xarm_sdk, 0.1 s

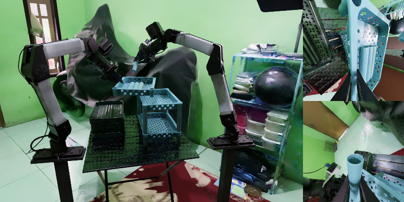R 296 32 368, 50 67 -55, 25 -72 -65, 19. L 182 123 278, 8 -65 -76, -13 -76 64, 12. Camera -832 102 504, 94 -13 -31, -13 -99 0
right.set_servo_cartesian([296.4, 32.4, 368.4, -130.2, -31.8, -12.6])
right.set_gripper_position(174)
left.set_servo_cartesian([181.6, 123.5, 278.3, 140.0, -8.6, -2.8])
left.set_gripper_position(106)

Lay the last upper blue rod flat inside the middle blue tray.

right.set_servo_cartesian([242.7, 12.7, 345.9, -136.2, -19.2, -8.6])
right.set_gripper_position(0)
left.set_servo_cartesian([181.7, 123.4, 278.4, 140.0, -8.7, -3.0])
left.set_gripper_position(0)
